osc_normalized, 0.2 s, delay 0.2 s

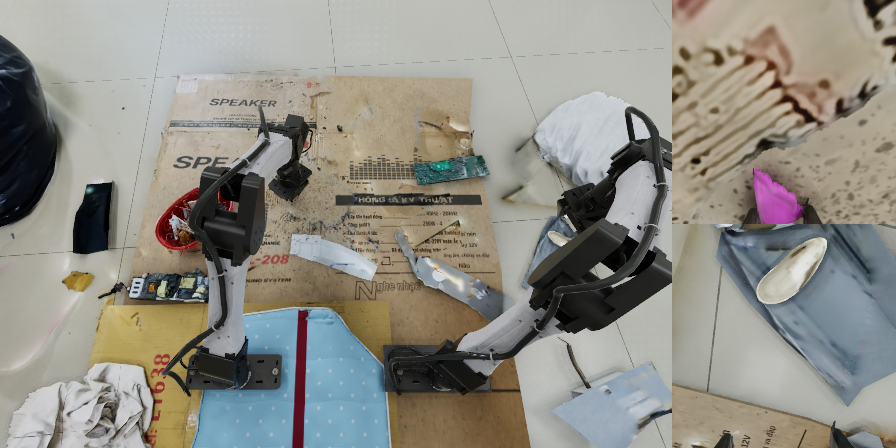R 297 -511 145, 3 -12 -99, -95 -30 1, 45. L 442 119 16, 1 2 -100, 80 -60 -1, 20. Camera -1 -2 834, 40 1 -92, 0 -100 -1

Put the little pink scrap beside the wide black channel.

[0.000, 0.000, 0.000, 0.000, 0.000, 0.000, 0.01, 0.002, -0.001, 0.012, -0.006, -0.003, 0.000, 0.72]
